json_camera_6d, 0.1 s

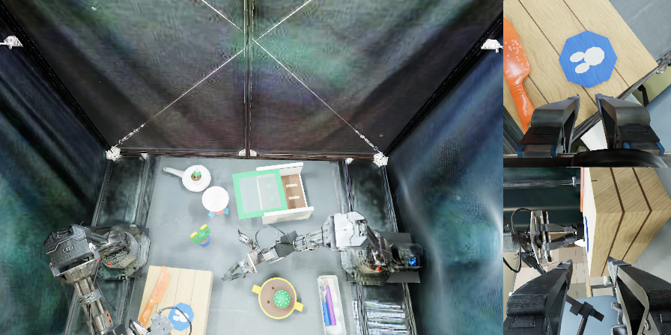R -91 385 1058, -91 40 -13, 6 42 91, 35. L -272 518 964, 28 9 96, 75 60 -27, 17. Camera 1220, 2 -43 -90
{"right": {"position": [-0.091, 0.385, 1.058], "rotation": [-0.421, -0.813, 0.402, 0.056, 0.419, 0.906], "gripper": 0.035}, "left": {"position": [-0.272, 0.518, 0.964], "rotation": [0.601, -0.793, -0.102, 0.750, 0.604, -0.269], "gripper": 0.017}}

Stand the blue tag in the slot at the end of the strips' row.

{"right": {"position": [-0.091, 0.389, 1.063], "rotation": [-0.422, -0.821, 0.386, 0.032, 0.412, 0.911], "gripper": 0.036}, "left": {"position": [-0.272, 0.518, 0.964], "rotation": [0.602, -0.792, -0.102, 0.750, 0.604, -0.268], "gripper": 0.017}}
